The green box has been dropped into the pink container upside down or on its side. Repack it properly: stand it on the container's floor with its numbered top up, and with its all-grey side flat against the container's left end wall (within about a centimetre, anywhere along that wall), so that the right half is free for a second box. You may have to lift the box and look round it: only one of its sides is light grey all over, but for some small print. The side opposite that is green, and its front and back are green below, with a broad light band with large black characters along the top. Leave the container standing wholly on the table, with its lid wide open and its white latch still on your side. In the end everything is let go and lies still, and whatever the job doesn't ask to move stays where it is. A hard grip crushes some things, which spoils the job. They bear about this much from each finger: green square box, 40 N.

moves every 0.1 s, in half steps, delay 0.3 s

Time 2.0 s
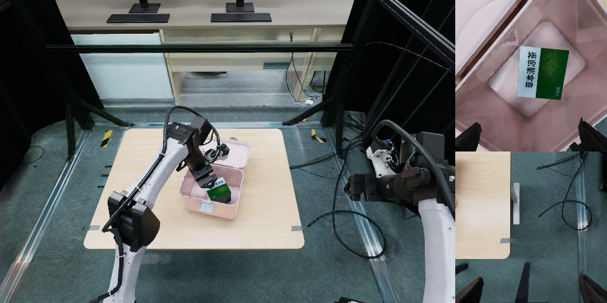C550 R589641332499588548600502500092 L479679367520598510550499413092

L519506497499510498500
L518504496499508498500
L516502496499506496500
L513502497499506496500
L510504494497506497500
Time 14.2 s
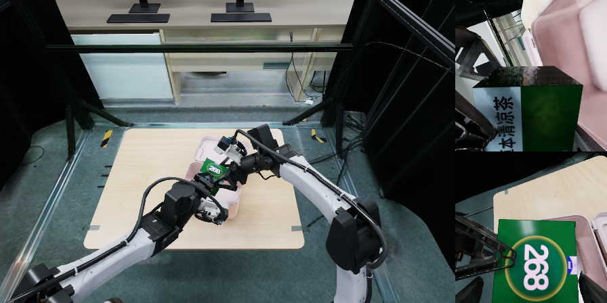C550 R488663359416554505522524595092 L481665355535538585458588478072

R502510499 L498490499
R502508499 L498490499
R502506499 L498490499
R502506499 L500490500
R502506499 L500490500
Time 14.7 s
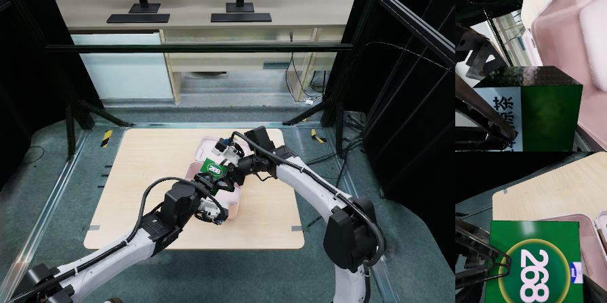C550 R487665359416555505522525594092 L481665355535538585458588478072

R502504499 L500492500
R502504499 L500492500
L500492500
L500492500
L500492500
L500494500
L500496500
hold
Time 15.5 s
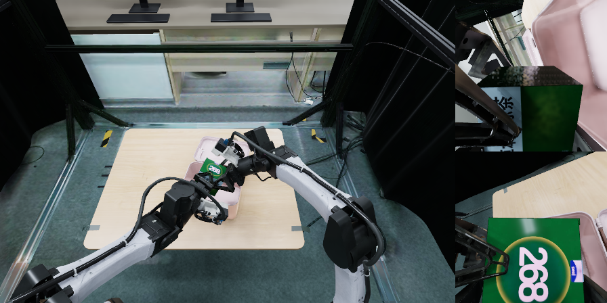C550 R487666359417555505522526594092 L481664354535538586458588478072

hold
R502500501500502500495
R502500501500502500495
R502500501500502500490
R502500501500502500490
R502502501500502500490
R502500501500502500490
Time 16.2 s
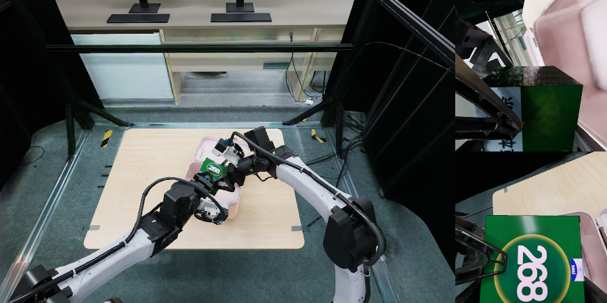C550 R487666359417555505522526594086 L481664354535538586458588478072

R502500501500502500490
R501500498500500500490
R501500498500500500490
R501500498500500500490
R501500498500500500490
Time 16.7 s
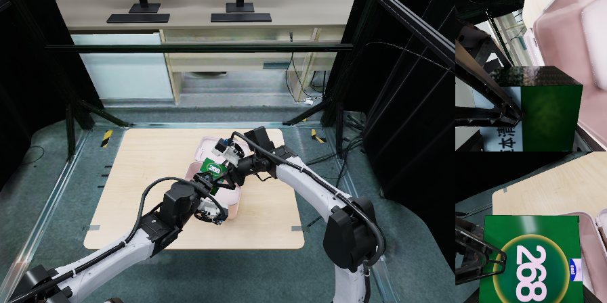C550 R487666359417555505523526594068 L481664354535538586458588478072

R501500498500500500495
R501500498500500500495
R501500498500500500495 L500500500500500500521
R500500500500500500505 L500498500500500500521
L501500502500500500511
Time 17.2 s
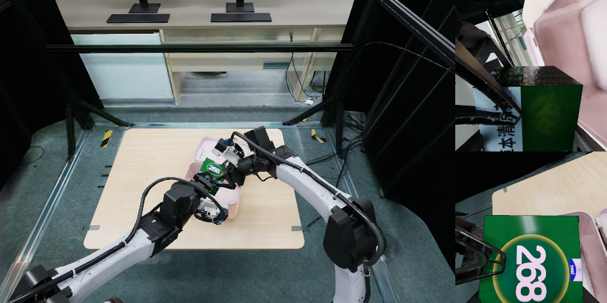C550 R487666359417555505523526594066 L481664354535538586458588478072

L501504502
L501504502
L501504502
L485482477503498497500
L472458451506496493500
R497504512504502491500 L450450416503494495500
R493508525509506482500 L438454397501494498500
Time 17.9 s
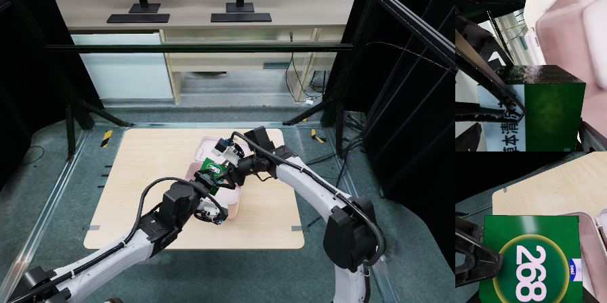C550 R487666359417555505523526594066 L480663354535537586459589479091

R479500540517504474500 L404490450493476502500
R471492546525502469500 L378524509490460506500
R471490546529498468500 L388546541486458507500
R476494543531498467500 L410552536486464507500
R486500538529498468500 L442540524489476503500
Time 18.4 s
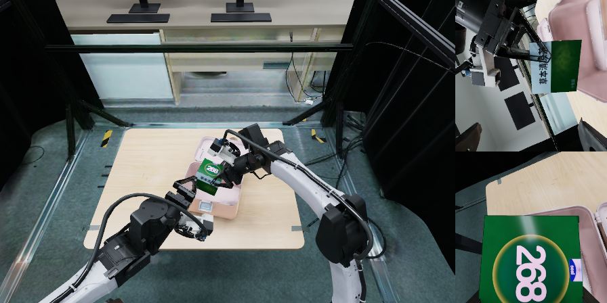C550 R485668361423564505526523594066 L468649339533531589463591483092

R492502531528498472500 L459538516489482503500
R494500521522498481500 L474538512489488503500
R496496514516496488500 L481538508489490503500
R495492511512496495500 L486538507489492503500
R495490511509498498500 L488538507489492503500
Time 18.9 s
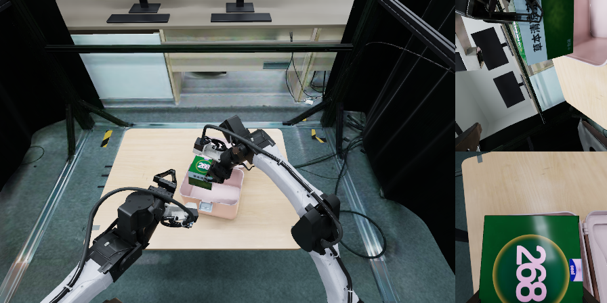C550 R481668365437577511525506597066 L454651344516533593465590475092

R498492508506500500500 L488538505489494501500
R498492506 L488536505489494501500
R499494504 L488536505489494501500
R499494504 L491536504489494501500
R499494504 L491536504489494501500
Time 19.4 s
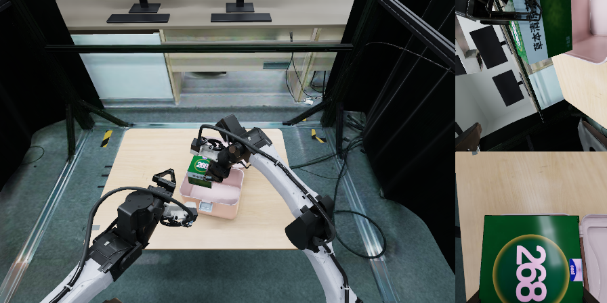C550 R480668366440579513523501597066 L453651345515533593465590474092

R499494504 L491536504489494501500
R499494504 L491536504489496503500
R499494504 L491536504489496503500
R499494504 L493530504491496502500
R499494504 L495526503493496502500
R499494504 L495526503493496502500
R499494504 L495526503493496502500
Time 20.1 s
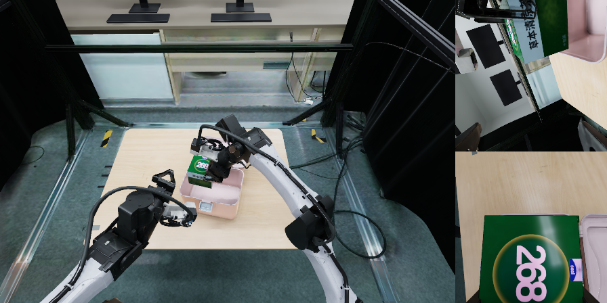C550 R480668366440579514523501597066 L453652345514534593465590472092

R499494504 L495524503493498502500
R499494504 L497524503493498502500
R499494504 L497518503
R499494504 L496516501
R499494504 L496514501
R499494504 L496514501
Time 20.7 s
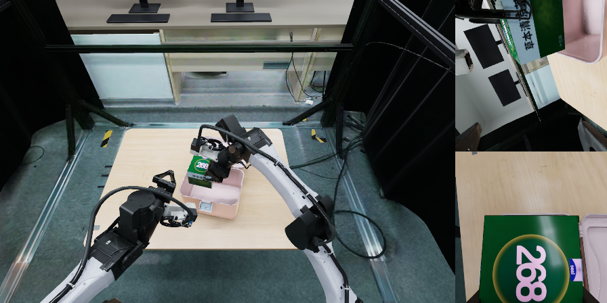C550 R480668366440579514523501597066 L453653345514535593465589471092

R499494504 L496514501
R499494504 L496514501
R499494504 L496514501
R499494504 L496512501
R499494504 L496512501
R499494504 L498510501
R499494504 L498510501
R490524506501500498500 L498510501
R483554508497500495500 L498510501
R480586507494500490500 L498510501
R480614505489500487500 L498508501
R484620506491502487500 L498506501
R488612505492502490500 L498504501
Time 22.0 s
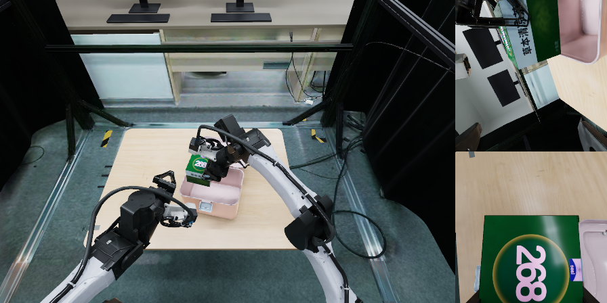C550 R478669368439578516522498597066 L452654345513536592465589470092

R489606501492504492500
R485606500490504491500
R490602497489504493500
R495596495489504493500
R502580492491504494500
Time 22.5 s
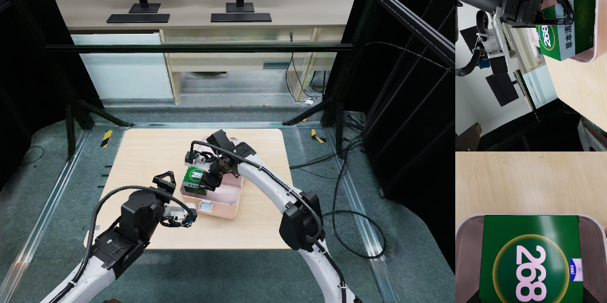C550 R473689370443581514521499598066 L452655345512537592465588469092

R504566493493504496500
R506552491495504497500
R506542491493504496500
R506528491493504496500
R503518495494504498500
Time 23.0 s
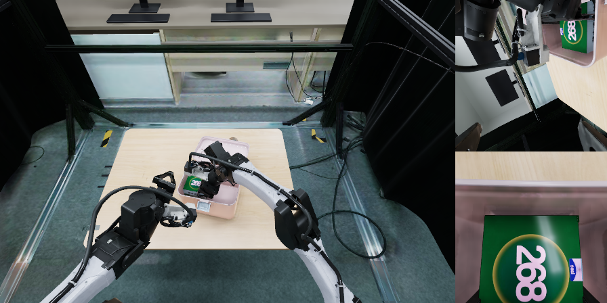C550 R471703370444582513522500598066 L452655345512537592465588469092

R503518495496504499517
R503518495496502499517
R506518491495502497510
R506516491495502497500
R506516491495502497500
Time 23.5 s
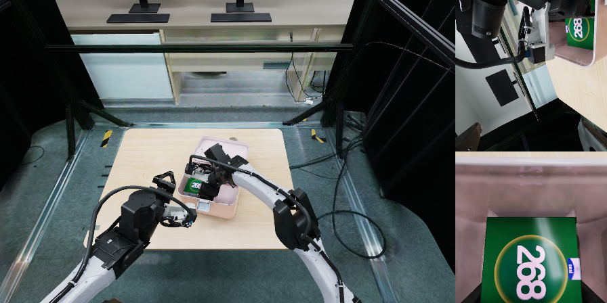C550 R471705370444582513522500597078 L452655345512537592465588469092

R506516491495502497500
R503474495498502499500
R500432500501502502500
R499384504506502508500
R493342513515502514500
R500360508513502514500
R502378507511502513500
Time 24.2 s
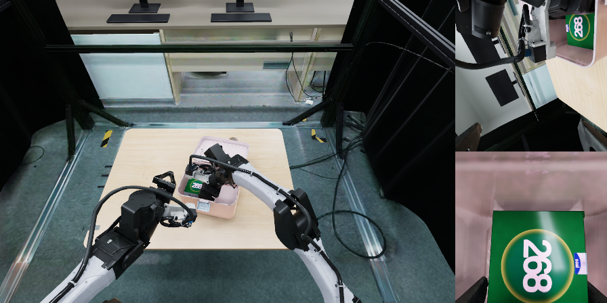C550 R472703368446583510522502597083 L452655345512537592465588469092

R512376503511502513500
R520364503512500518500
R518372503514500518500
R518382503514500518500
R510436501508500508500
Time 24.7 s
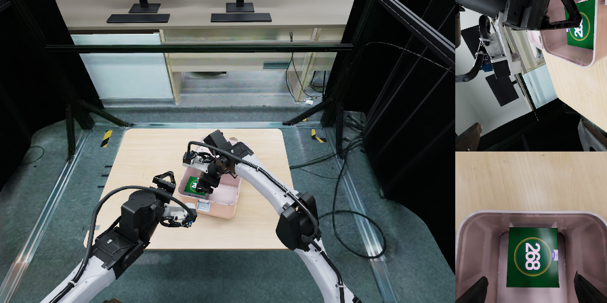C550 R472686369444582513522500598083 L452655345512537592465588469092

R502488499502498501500
hold
hold
R505498503
R505498503
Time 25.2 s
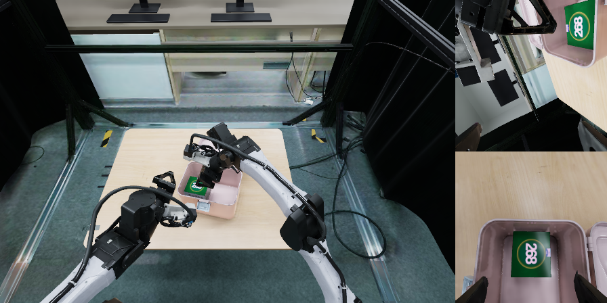C550 R473677369440579516522497597083 L452655345512537592465588469092

R503498505
R503498505
R501498502
hold
R501500502
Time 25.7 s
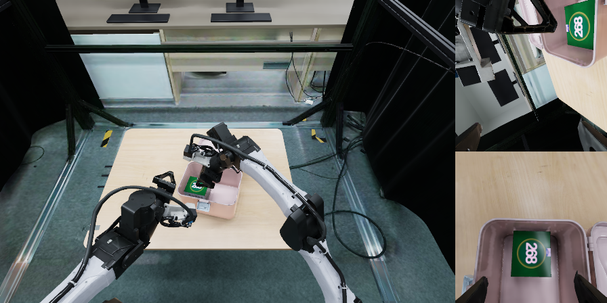C550 R473677368440579516522497598083 L452655345512537592465588469092

R503500505
R503500505
R503500505
R503502505
R501502502
R501502502
R503502503
R503502505
R503502505
R501502502
R501502502
R503502505
R503502505
R503502505
R501502502
hold
R503502503
R503502505
R503502505
R501502504
R501504502
R503504503
R503506505
R503506503
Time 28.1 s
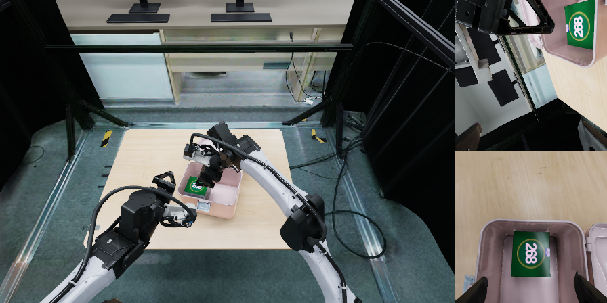C550 R473676369440578516522497598083 L452655345512537592465588469092

R503506503
R503506503
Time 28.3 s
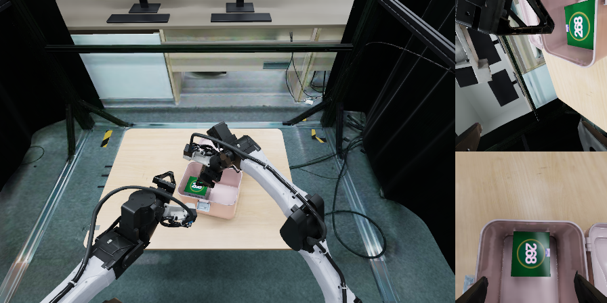C550 R473676369440578516522497598083 L452655345512537592465588469092

done
